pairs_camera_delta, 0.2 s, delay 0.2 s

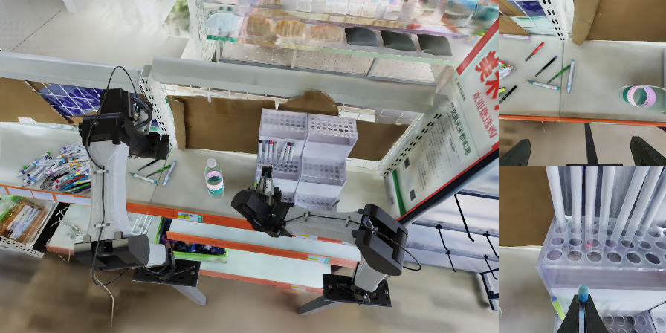R 54 50 882, 11 -58 80, 99 9 -7, 6. L -286 -51 765, 1 10 100, 100 9 -2, 92. Camera 926, 2 -54 -84

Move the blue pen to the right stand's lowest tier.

R: position x=+101 y=+4 z=-32 rotation rx=+2.0 ry=+6.3 rz=+13.2 grip=-6 | L: position x=+0 y=+0 z=+0
